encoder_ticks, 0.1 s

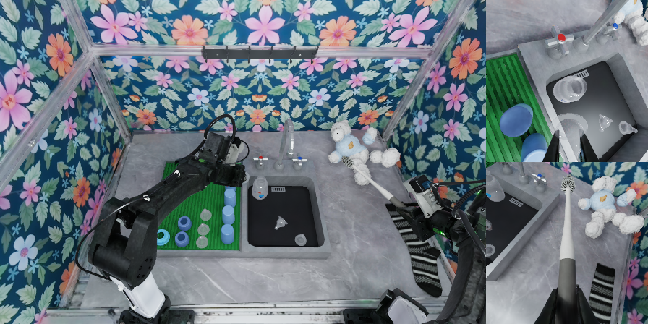R joints -41 50 54 -59 -41 -59, 231 -355 239, 73 22 -65, 44 -88 19, 19. L joints -25 96 73 -27 18 -11, 387 78 166, 42 -52 -74, -42 -84 35, 18. Camera -116 86 856, 63 -2 -77, -1 -100 1
1579,2620,2661,1381,1577,1382,19,1769,3138,2873,1746,2249,1922,18

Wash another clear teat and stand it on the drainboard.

1579,2620,2661,1381,1577,1382,0,1805,3145,2933,1569,2213,1980,6
